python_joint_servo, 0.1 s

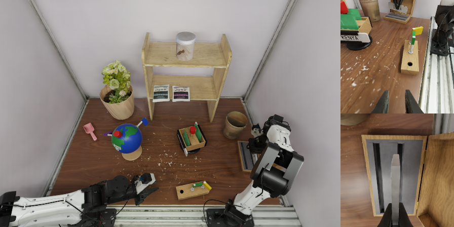R joints -32 98 73 -56 -2 -27, 286 -479 75, 10 -3 -99, -10 -99 2, 6. L joints -70 47 14 7 -1 0, 101 26 120, 31 -85 -43, -94 -34 -1, 25. Camera -125 -42 883, 64 0 -77, 0 -100 0
right.servo_j([-0.561, 1.719, 1.272, -0.985, -0.036, -0.464])
right.gripper.move(0.006)
left.servo_j([-1.230, 0.818, 0.252, 0.121, -0.016, 0.000])
left.gripper.move(0.025)

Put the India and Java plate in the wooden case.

right.servo_j([-0.560, 1.773, 1.276, -0.950, -0.008, -0.466])
right.gripper.move(0.000)
left.gripper.move(0.026)
